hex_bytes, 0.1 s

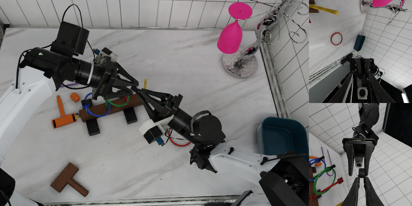R 7 575 294, -83 -26 50, 43 -86 28, 15. L -26 575 315, 90 43 -4, 42 -85 30, 33. Camera 849, 6 90 42, 100 -6 0

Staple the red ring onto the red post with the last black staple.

800800800800800800F898008008008017F97FCA2C
